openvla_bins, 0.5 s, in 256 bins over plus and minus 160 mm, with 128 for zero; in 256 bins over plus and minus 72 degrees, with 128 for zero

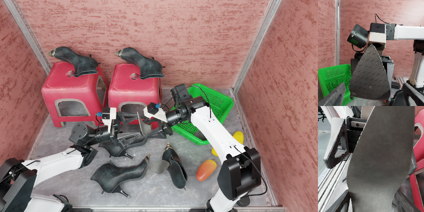R -47 88 724, -89 39 23, -17 -76 63, 65. L -85 71 692, 96 -27 -5, 15 67 -73, 88. Camera 891, 1 -63 -78

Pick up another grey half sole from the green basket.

128 128 128 128 128 128 162 128 128 128 128 128 128 235
